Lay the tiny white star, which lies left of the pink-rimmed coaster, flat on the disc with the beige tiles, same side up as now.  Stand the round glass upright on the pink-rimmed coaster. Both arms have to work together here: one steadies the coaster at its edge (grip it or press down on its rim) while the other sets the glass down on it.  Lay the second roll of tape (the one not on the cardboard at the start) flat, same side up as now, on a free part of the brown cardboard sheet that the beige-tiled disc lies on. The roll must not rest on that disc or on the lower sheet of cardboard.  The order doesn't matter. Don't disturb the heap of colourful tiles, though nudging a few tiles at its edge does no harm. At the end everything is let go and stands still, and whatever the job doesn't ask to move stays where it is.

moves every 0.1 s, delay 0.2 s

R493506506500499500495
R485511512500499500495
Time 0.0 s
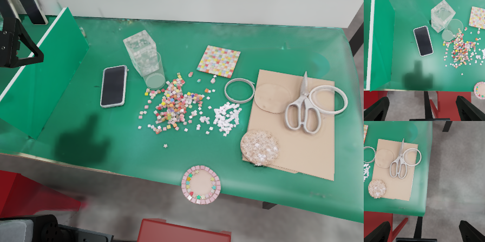C560 R594572287504589544599503486092 L420570321512588546598497482092

R472522523499498500488
R464528530500499500490
R457535539500501499482
R455540546500502499487
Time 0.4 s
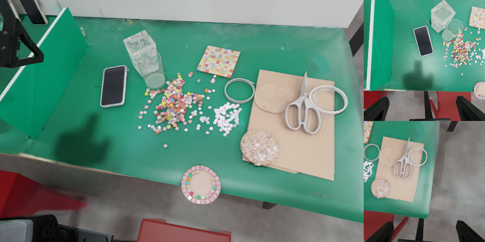C560 R587576291500590543600504491081 L420570321512588546598497482092

R453542552501503499481
R453542554502504499487
R452541554503504499481
R450541554504504499487
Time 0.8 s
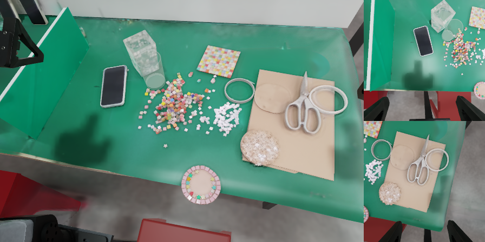C560 R570590303498592539600503498058 L420570321512588546598497482092

R449542554504503499481
R449541554503503499487
R448537556504502500486
R448531558506502500492
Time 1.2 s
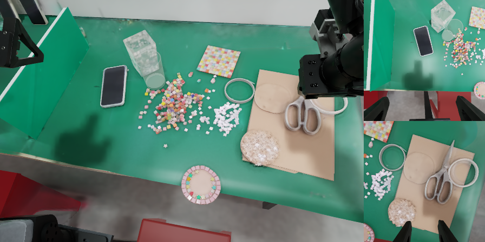C560 R554604316498593538600502500036 L420570321512588546598497482092

R451529553506501500500
R454529547505501500500
R461528540503502500500
R465526536503503499500
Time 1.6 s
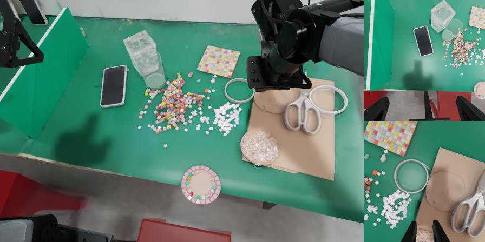C560 R535620334497593537600502503023 L420570321512588546598497482092

R472523529503503499500
R476521524502503499500
R482516517501503499500
R486513515501503499500
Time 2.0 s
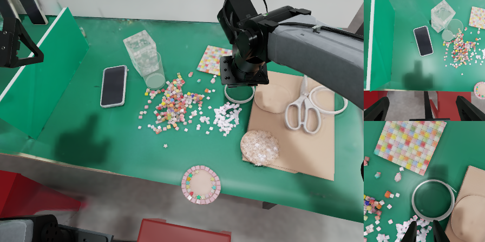C560 R525629344496592539600503504023 L420570321512588546598497482092

R494508507500503498500
R498506502500502498500
R501504499499502497500
R501504498499502497500
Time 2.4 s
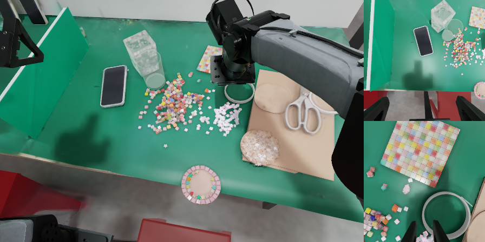C560 R519633350495591541600504503023 L420570321512588546598497482092

R501504498499502497500
R500504498499502498500
R500504498
R501504498
R502502498
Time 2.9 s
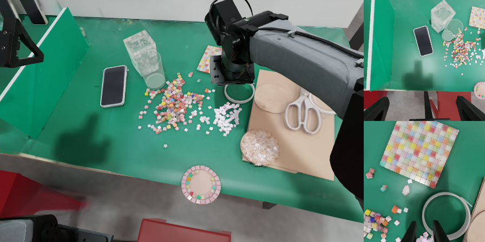C560 R519634350497591541600503502023 L420570321512588546598497482092

R502501498
hold
hold
hold
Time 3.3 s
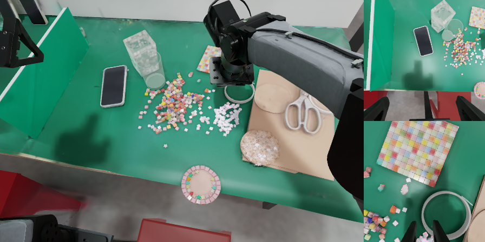C560 R519634349498592540600502501023 L420570321512588546598497482092

hold
R498507500
R497515500
R496523500
R496530500
R497531499
R498526500
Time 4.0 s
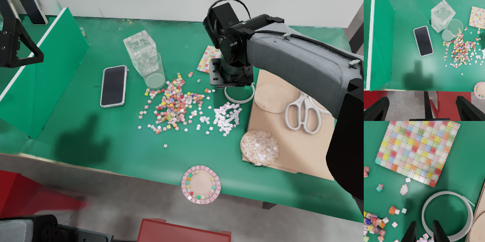C560 R519637349498592540600502501023 L420570321512588546598497482092

R498516502
R497509503
R498507503
R499507501
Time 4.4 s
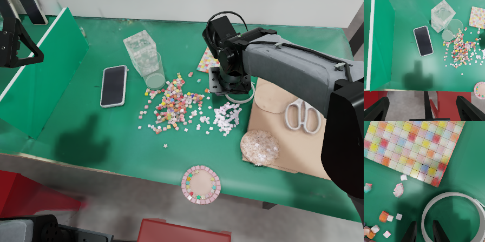C560 R519642348499592538600501501023 L420570321512588546598497482092

R499507500
R499508500
R499507500500499500478
R499504500500499500478
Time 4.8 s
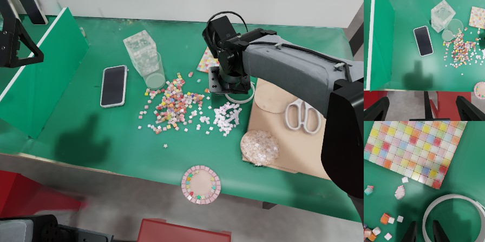C560 R519643349498592540600502501023 L420570321512588546598497482092

R499502500500499500492
R499502500
R499502500
R499502500
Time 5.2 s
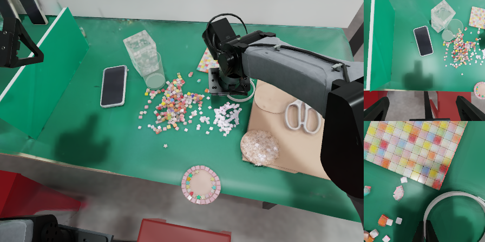C560 R519644349499592540600501501004 L420570321512588546598497482092

R499493500
R499485499
R499478499
R499473499
R499473500
R499476499
R500480498
R500482497
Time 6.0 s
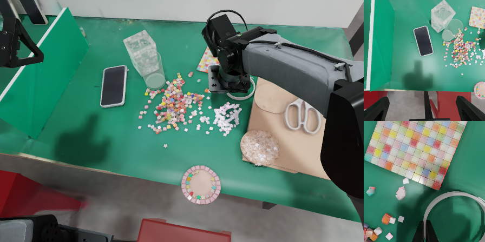C560 R519642350498592540600501501004 L420570321512588546598497482092

R500482498
R500482498
R499483499
R499486499
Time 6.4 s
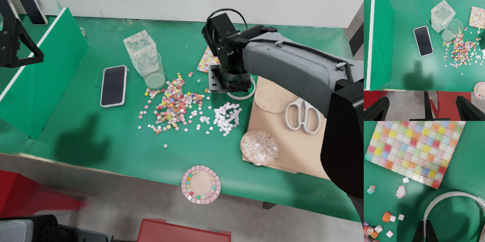C560 R519641349499592539600501501004 L420570321512588546598497482092

R499488499
R499489500
R499490501
R498491501
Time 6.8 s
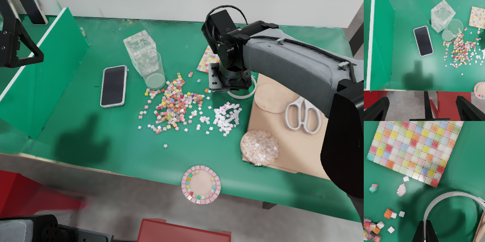C560 R519639349499592538600500501004 L420570321512588546598497482092

R498492502
R498495501
R499499501
hold
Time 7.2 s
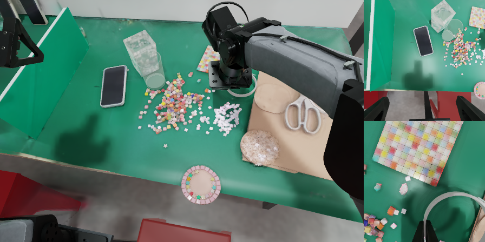C560 R519637349498592539600501501004 L420570321512588546598497482092

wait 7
R505497493
R510492484
R521491467501496500497
R529490457501491500497
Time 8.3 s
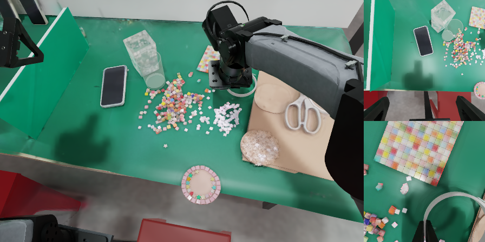C560 R519637349498592539600501501004 L420570321512588546598497482092

R537494447502484501497 L508508498499503501493
R541496445503479502497 L515516497498506502493
R546500443503476502497 L528530493496512503483
R545501444504474502497 L536535491496515504487
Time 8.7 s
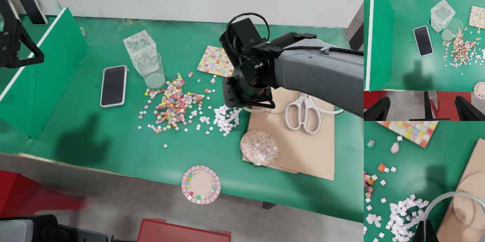C560 R526633333496593537600501510004 L421570321512588545598496481089

R538501447504474502497 L545542489497519505477
R534503448503474502497 L550546490497520506483
R529506454502479502497 L553550491497521506474
R526511456501483501497 L554551493497521505483
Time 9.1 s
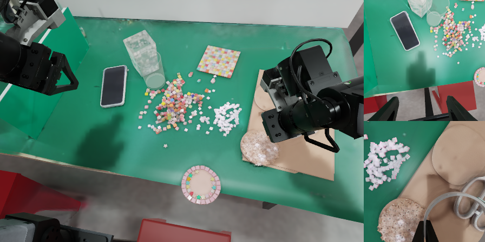C560 R544632310486592536594501534004 L435586317516593532592498461062

R519521466500489501497 L553555495497520505475
R514529473500493501497 L553559496495520506483
R508531485499496501497 L548558497495519505488
R505528492 L544554499496518505500
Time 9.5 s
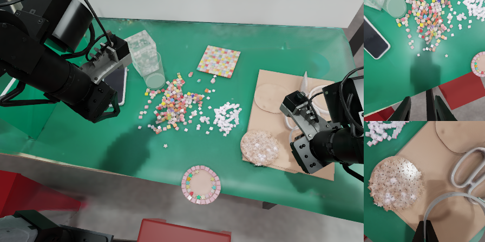C560 R552632298481592535589501546004 L450602312517596522580499440034

R502519499 L536549499498514503500
R501518500 L532546498499512502500
R502517497 L524540499500507501500
R502517496497500501497 L519536500501504500500
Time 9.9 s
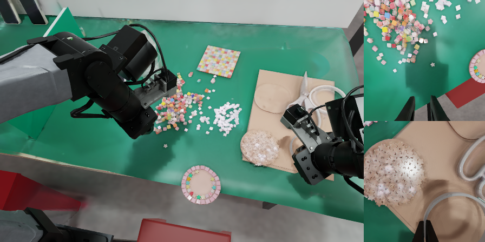C560 R554638295480591535587500550004 L465620310514598511567499426022

R503516494496500501497 L514528500
R503516493496501501497 L510523500
R503516492496501501497 L506514501
R503516492495501501497 L502509500
